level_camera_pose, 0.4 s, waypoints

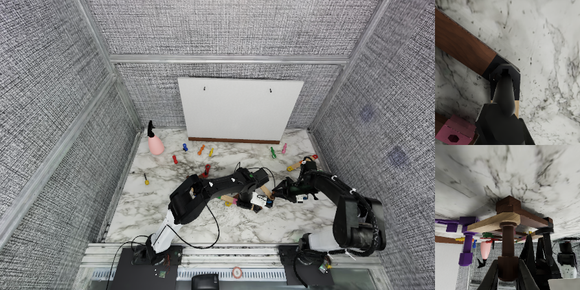R 274 807 369, -69 71 13, -19 0 -98, 20. L 142 850 329, 15 99 -5, -33 0 -94, 25. Camera 886, 0 77 64, 100 0 0
R569702342431571513481500402020 L536712332515599495467500406025

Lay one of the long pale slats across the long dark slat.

R569702342431571513481500402012 L538713336513599490436501423000
